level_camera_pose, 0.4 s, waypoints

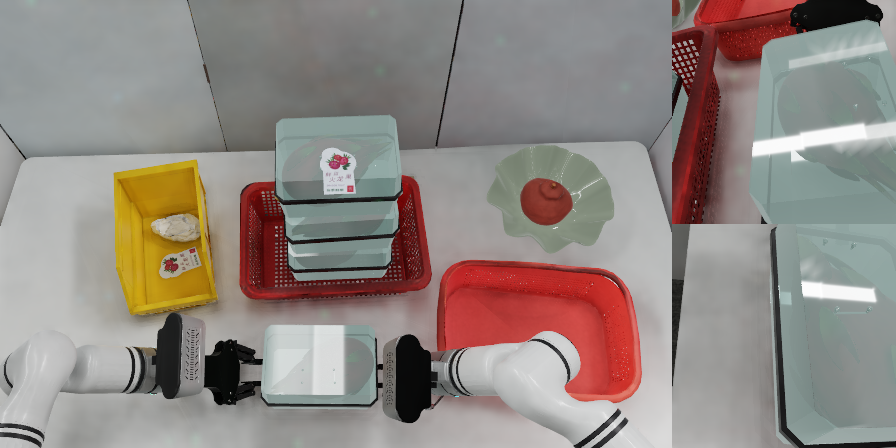R 66 925 271, -44 87 23, 4 -24 97, 19. L -125 919 275, 66 72 20, 3 23 -97, 20. Camera 967, -1 87 50, 100 1 0
R516731318456587523504476597019 L469730319566572520503523403020

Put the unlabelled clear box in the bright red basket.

R515723318456587524505476597018 L472722319566572520502524403020
